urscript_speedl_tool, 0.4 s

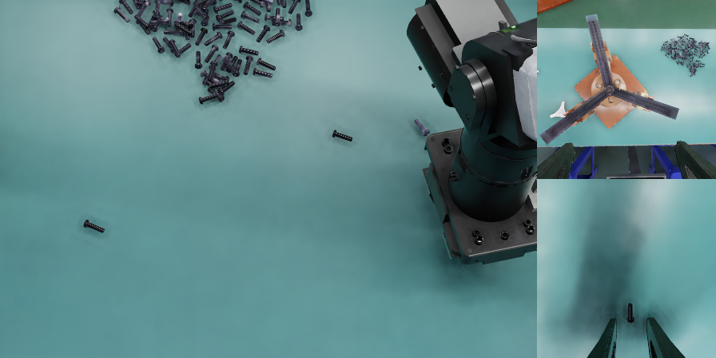R 165 823 373, 0 100 -1, 22 -1 -98, 28. L -313 521 422, 9 88 47, 99 -2 -15, 92. Camera 836, 1 89 46, 100 -1 0

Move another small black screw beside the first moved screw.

speedl(in_tool([0.014, -0.001, -0.002, 0.00, 0.00, 0.00]), a=5) # right
rq_move(177) # right
speedl(in_tool([0.000, 0.000, 0.000, 0.00, 0.00, 0.00]), a=5) # left
rq_move(0) # left
